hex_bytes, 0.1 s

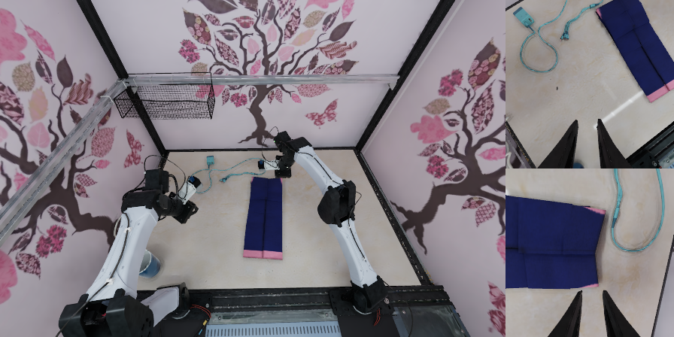R 113 714 558, -20 96 20, 1 -20 98, 29. L -227 626 331, 28 87 40, 83 -1 -56, 29. Camera 799, -1 77 64, 100 1 0

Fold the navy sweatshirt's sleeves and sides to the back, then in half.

86780C8677FC845899B30800800800800800800B2F
